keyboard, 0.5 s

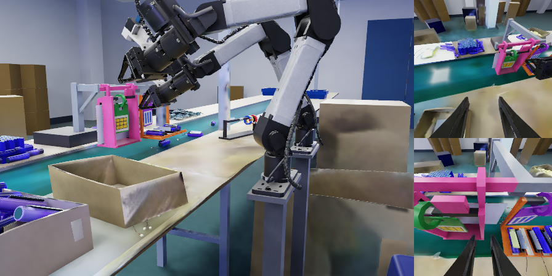R -200 99 1130, -80 48 37, 41 -1 91, 26. L -182 10 853, -72 47 51, 58 0 82, 51. Camera 258, 0 18 98, 100 0 0

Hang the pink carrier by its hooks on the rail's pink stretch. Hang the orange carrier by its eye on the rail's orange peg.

R> d71 r9 s7 q1 z24
